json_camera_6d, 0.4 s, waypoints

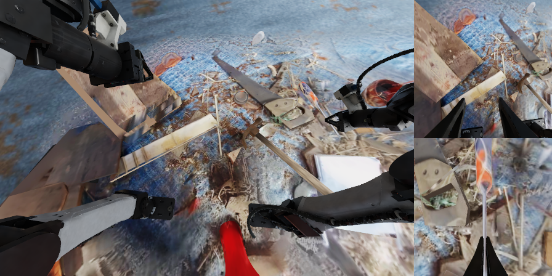R 470 -70 541, -15 -9 98, 96 -26 12, 6. L -169 -152 352, 19 -14 97, 98 -6 -20, 55. Camera 554, -3 -37 -93
{"right": {"position": [0.470, -0.070, 0.541], "rotation": [-0.250, -0.960, -0.126, 0.957, -0.265, 0.118], "gripper": 0.006}, "left": {"position": [-0.169, -0.152, 0.352], "rotation": [-0.086, -0.989, -0.123, 0.977, -0.060, -0.204], "gripper": 0.055}}

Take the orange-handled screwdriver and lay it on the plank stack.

{"right": {"position": [0.420, -0.096, 0.495], "rotation": [-0.204, -0.966, -0.157, 0.953, -0.233, 0.194], "gripper": 0.000}, "left": {"position": [-0.119, -0.169, 0.366], "rotation": [-0.219, -0.970, -0.102, 0.927, -0.175, -0.332], "gripper": 0.055}}
